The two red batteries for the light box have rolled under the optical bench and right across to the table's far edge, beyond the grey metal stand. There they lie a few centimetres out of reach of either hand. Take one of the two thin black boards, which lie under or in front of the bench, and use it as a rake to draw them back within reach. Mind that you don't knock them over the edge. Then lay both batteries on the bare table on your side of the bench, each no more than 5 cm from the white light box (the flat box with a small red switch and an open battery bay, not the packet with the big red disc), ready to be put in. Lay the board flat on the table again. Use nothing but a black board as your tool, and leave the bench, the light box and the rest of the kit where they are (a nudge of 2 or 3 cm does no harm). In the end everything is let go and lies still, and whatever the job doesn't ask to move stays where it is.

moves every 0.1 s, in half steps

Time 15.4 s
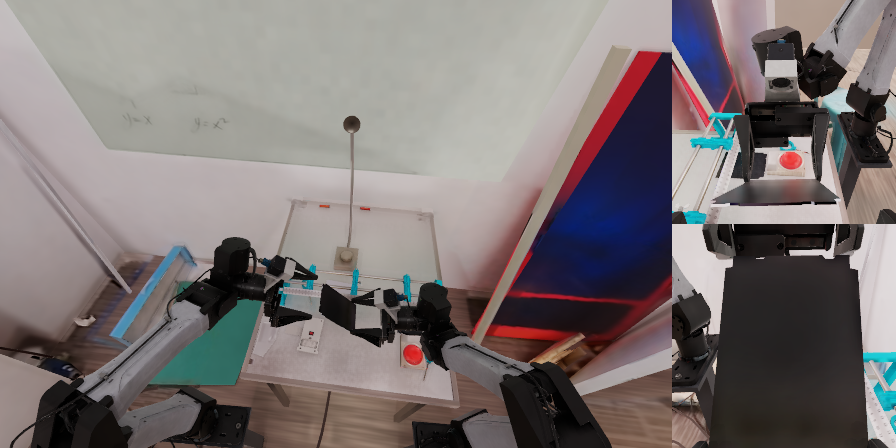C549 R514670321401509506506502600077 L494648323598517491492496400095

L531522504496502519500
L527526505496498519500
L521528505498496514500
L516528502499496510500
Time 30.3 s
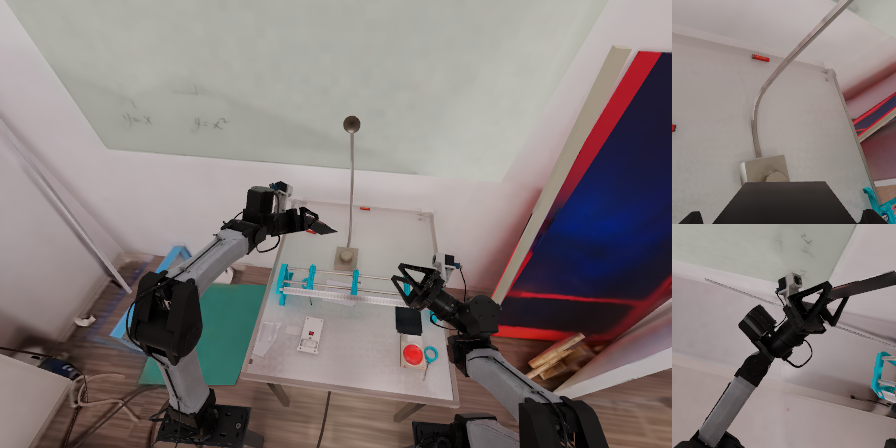C549 R540649341420486558501597525094 L485664396566548558572437470078

L533434409499508444490
L535436407499510444490
L536436405501510443490
L532438405501510443490
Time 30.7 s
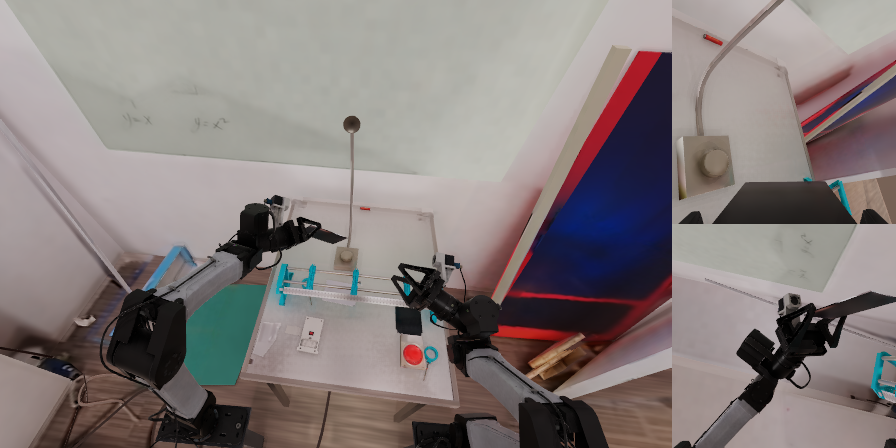C549 R540649341420486558501597525094 L490661382577533555553420473078

L530438403501508443490
L528436406501508445490
L528434406501508445490
L524434406501508443490
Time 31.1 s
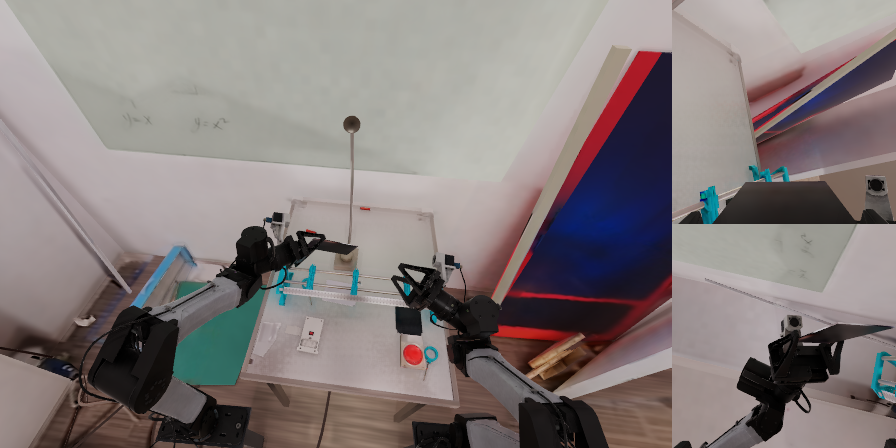C549 R540649341420486558501597525094 L495657369584515552531408476078

R492500499 L522440404501508445490
R486500498 L516446407502504449490
R486500500 L506448435503502463490
R476500499 L499452442506498469490
